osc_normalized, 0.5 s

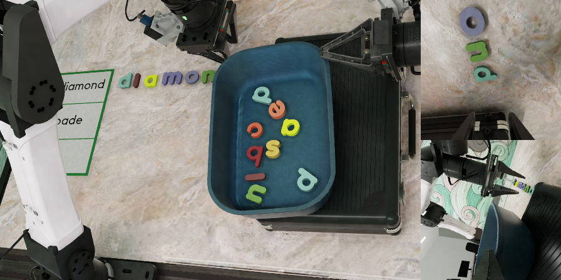R 320 -48 132, -1 100 -4, 24 -3 -97, 0. L 384 134 65, 0 -14 -99, 100 -9 1, 37. Camera -121 -205 779, 40 40 -83, 17 -92 -36

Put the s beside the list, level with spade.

[0.000, 0.000, 0.000, 0.000, 0.000, 0.000, 1.00, -0.085, -0.066, 0.264, 0.074, -0.021, -0.555, 0.24]
